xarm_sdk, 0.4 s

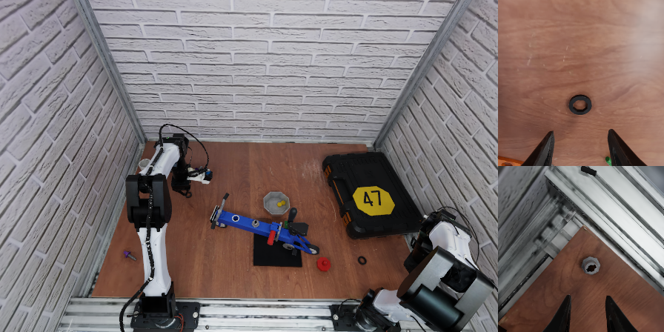R 114 -482 76, -24 -21 -95, -66 75 0, 32. L 438 315 55, -1 0 -100, -100 -9 1, 50. Camera -115 66 891, 63 -1 -78, 1 -100 2
right.set_servo_cartesian([114.3, -482.3, 75.9, -180.0, -18.7, -138.5])
right.set_gripper_position(293)
left.set_servo_cartesian([438.2, 314.9, 55.0, 179.7, 0.3, -85.0])
left.set_gripper_position(453)

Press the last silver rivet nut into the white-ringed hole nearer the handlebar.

right.set_servo_cartesian([106.2, -483.8, 72.4, -179.9, -20.2, -141.4])
right.set_gripper_position(299)
left.set_servo_cartesian([438.2, 315.0, 54.8, 179.7, 0.4, -85.0])
left.set_gripper_position(451)
